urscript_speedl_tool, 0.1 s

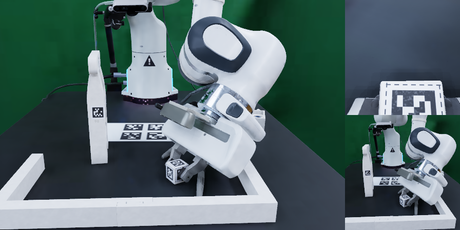R 14 258 512, -61 70 -36, -51 0 86, 29. Camera 279, 0 30 95, 100 -1 0

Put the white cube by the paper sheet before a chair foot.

speedl(in_tool([-0.002, 0.002, -0.005, 0.00, 0.00, 0.00]), a=5)
rq_move(178)
